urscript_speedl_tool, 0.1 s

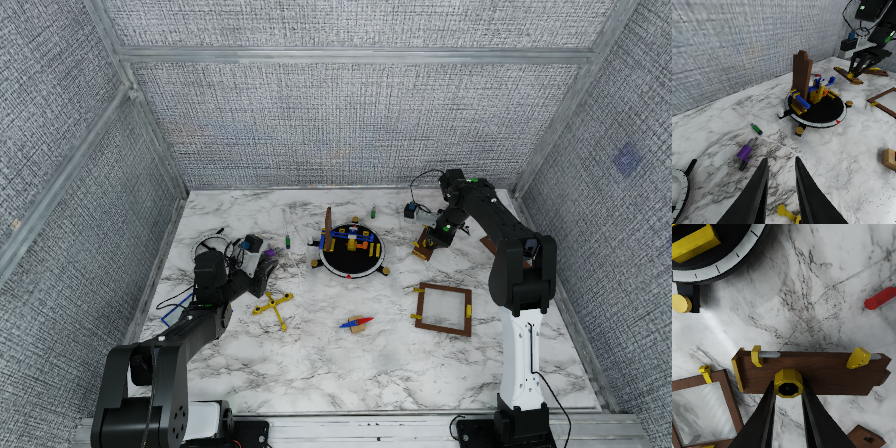R 272 818 597, -21 97 10, 46 1 89, 25. L -165 746 485, 53 36 77, 82 1 -57, 28. Camera 885, 0 78 63, 100 0 0

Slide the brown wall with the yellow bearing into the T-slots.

speedl(in_tool([0.161, -0.026, -0.039, -0.41, 1.02, -0.87]), a=5) # right
rq_move(225) # right
speedl(in_tool([0.000, 0.000, 0.000, 0.00, 0.00, 0.00]), a=5) # left
rq_move(178) # left
